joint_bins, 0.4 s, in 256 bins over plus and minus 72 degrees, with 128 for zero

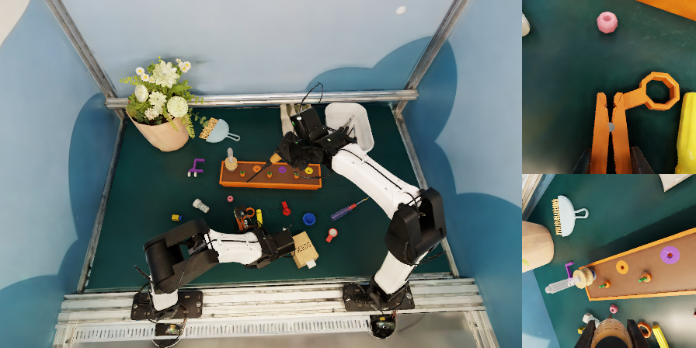R joints 31 103 89 -38 -9 64, 401 -40 197, 44 43 -79, -37 -72 -59, 26. L joints -67 108 52 -32 -43 -89, 217 81 16, 64 24 -73, 36 -93 1, 29. Camera -88 44 935, 49 -2 -87, -3 -100 1

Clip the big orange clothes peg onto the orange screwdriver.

128 128 128 128 128 128 0 128 126 129 126 129 128 0
